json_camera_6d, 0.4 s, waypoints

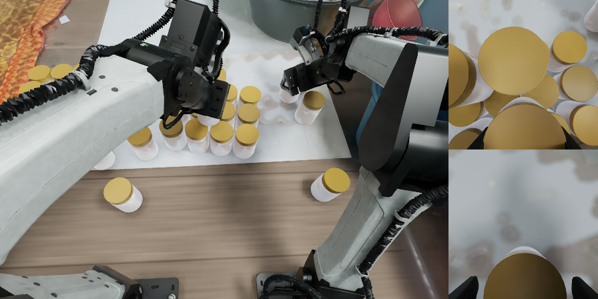R 204 -196 642, -26 -8 96, 90 -39 21, 82. L -36 -109 490, 16 -11 98, 95 29 -12, 54. Camera 550, 2 -46 -89
{"right": {"position": [0.204, -0.196, 0.642], "rotation": [-0.354, -0.918, -0.178, 0.897, -0.388, 0.213], "gripper": 0.082}, "left": {"position": [-0.036, -0.109, 0.490], "rotation": [0.269, -0.952, -0.148, 0.950, 0.287, -0.118], "gripper": 0.054}}

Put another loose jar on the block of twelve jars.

{"right": {"position": [0.204, -0.196, 0.641], "rotation": [-0.358, -0.918, -0.171, 0.897, -0.389, 0.210], "gripper": 0.042}, "left": {"position": [-0.035, -0.110, 0.489], "rotation": [0.278, -0.950, -0.143, 0.948, 0.295, -0.118], "gripper": 0.072}}
